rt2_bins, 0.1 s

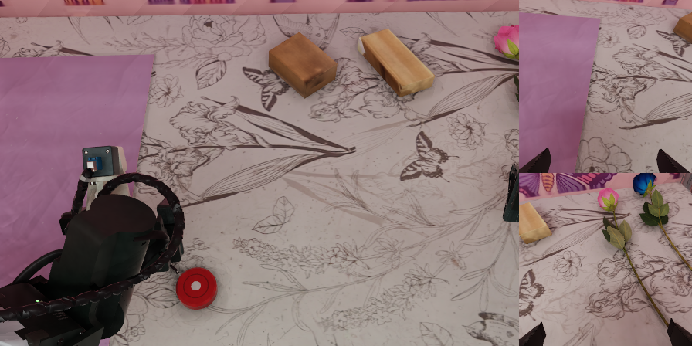R 374 -323 83, 89 -4 -46, -8 -99 -7, 92. L 322 181 97, 85 4 -53, 7 -100 4, 79. Camera -3 -1 703, 53 5 -85, 2 -100 -4

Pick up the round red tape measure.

0 128 128 128 128 128 128 0 115 109 125 125 135 142 38
